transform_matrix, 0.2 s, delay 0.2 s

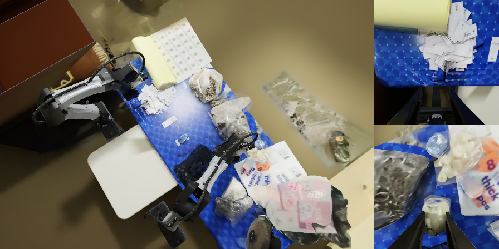R 466 -203 49, 44 -10 -89, -29 -96 -4, 35. L 208 314 114, 24 0 -97, 0 -100 0, 48. Camera 185 -204 1256, 13 20 -97, 83 -56 0
right matrix: 0.846 -0.293 0.445 0.466 -0.280 -0.955 -0.097 -0.203 0.453 -0.043 -0.890 0.049; gripper: 0.035
left matrix: 0.972 0.003 0.237 0.208 0.002 -1.000 0.002 0.314 0.237 -0.002 -0.972 0.114; gripper: 0.048

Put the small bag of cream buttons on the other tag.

right matrix: 0.844 -0.293 0.449 0.468 -0.279 -0.955 -0.099 -0.203 0.457 -0.042 -0.888 0.048; gripper: 0.031
left matrix: 0.972 0.002 0.236 0.208 0.002 -1.000 0.003 0.314 0.236 -0.002 -0.972 0.114
